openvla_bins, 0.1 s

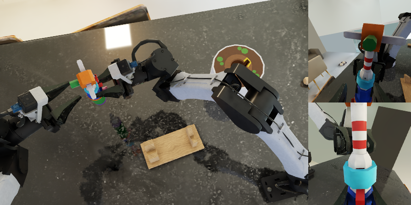R -156 -33 679, -89 35 -30, -40 -91 11, 30. L -194 -24 617, 79 -59 18, 61 78 -12, 41. Camera 844, -8 -38 -92

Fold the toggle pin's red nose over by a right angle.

128 128 128 128 128 129 0 128 128 128 128 128 128 111
